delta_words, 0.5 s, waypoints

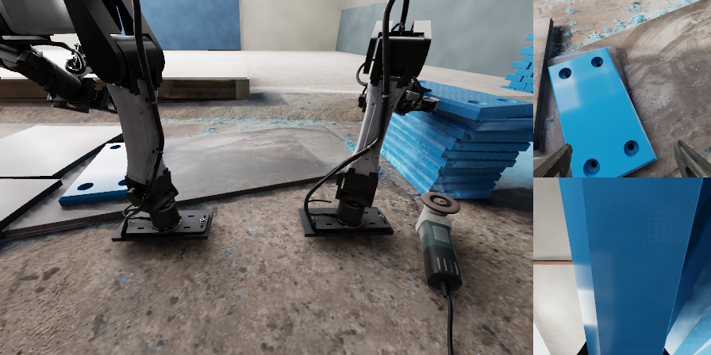R 512 163 743, 99 0 17, 0 100 0, 30. L -445 179 603, 11 73 68, 99 -1 -15, 91. Camera 419, 1 54 84, 100 -1 0

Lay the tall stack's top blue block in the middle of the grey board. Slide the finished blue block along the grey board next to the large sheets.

R left 5 up 50 away 5 tipnear 1 ccw 2 tipright 1 close 30 L left 1 down 1 tipaway 0 open 1
